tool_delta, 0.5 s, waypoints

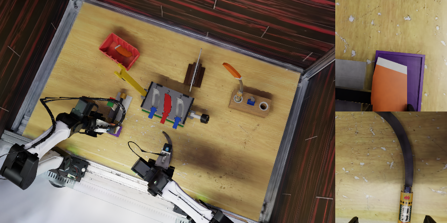R -29 1355 65, 5 94 34, 94 7 -32, 61. L -265 1424 240, 53 85 2, -25 18 -95, 31. Camera 1469, 0 98 21, 100 0 0

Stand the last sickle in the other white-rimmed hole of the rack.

R468517490491484504501 L500500500500500500469
